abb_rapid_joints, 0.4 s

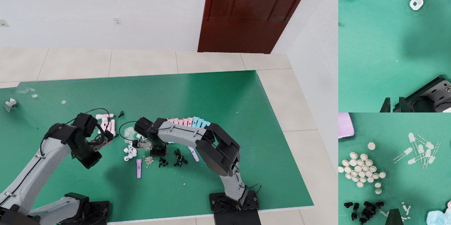R joints 53 116 82 -53 1 -31, 236 -3 36, 4 3 -100, 99 -11 4, 2. L joints -17 70 59 -79 0 28, 171 255 145, -1 0 -100, -71 -70 1, 12. Camera -85 -31 900, 52 -3 -85, -7 -100 0
T_ROB_R: MoveAbsJ [52.9,116.4,82.3,-53.0,0.9,-30.7], vmax, fine, tool0;
T_ROB_R: g_MoveTo 2.0;
T_ROB_L: MoveAbsJ [-17.4,69.9,58.7,-79.4,0.0,27.6], vmax, fine, tool0;
T_ROB_L: g_MoveTo 11.6;

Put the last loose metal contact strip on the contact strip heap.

T_ROB_R: MoveAbsJ [52.2,119.6,85.5,-54.5,0.0,-36.5], vmax, fine, tool0;
T_ROB_R: g_MoveTo 0.0;
